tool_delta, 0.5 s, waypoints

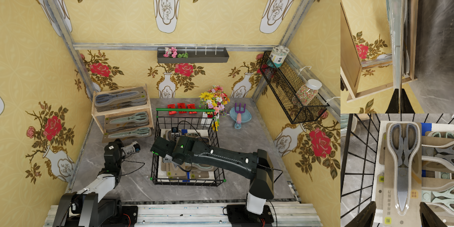R 16 712 351, -6 86 50, 100 4 5, 62. L -280 772 451, -18 35 92, 2 94 -35, 3. Camera 884, 0 77 64, 100 0 0

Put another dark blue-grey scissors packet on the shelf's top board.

R503511506494502499501 L497494498506498493497
